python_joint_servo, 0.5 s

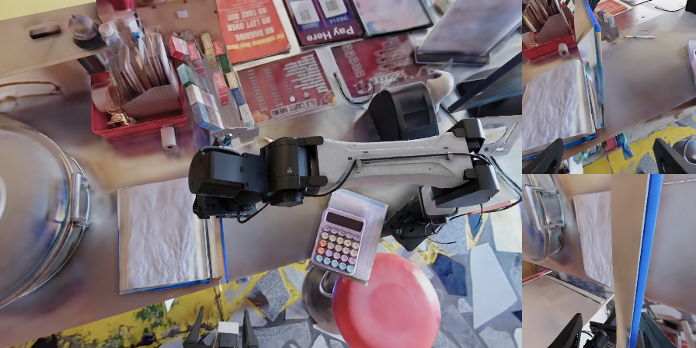R joints 54 116 112 -51 -4 85, 300 25 355, 29 50 -82, -42 -70 -58, 55. L joints -89 58 28 -10 -44 -16, 123 128 299, 70 -54 -46, -68 -70 -21, 84. Camera 154 4 910, 24 -18 -95, -62 -79 -1
right.servo_j([0.937, 2.017, 1.953, -0.898, -0.065, 1.482])
right.gripper.move(0.055)
left.servo_j([-1.550, 1.016, 0.491, -0.169, -0.760, -0.287])
left.gripper.move(0.084)

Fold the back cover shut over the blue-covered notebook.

right.servo_j([0.937, 2.008, 1.947, -0.886, -0.066, 1.480])
left.servo_j([-1.554, 0.991, 0.505, -0.149, -0.782, -0.294])
left.gripper.move(0.085)
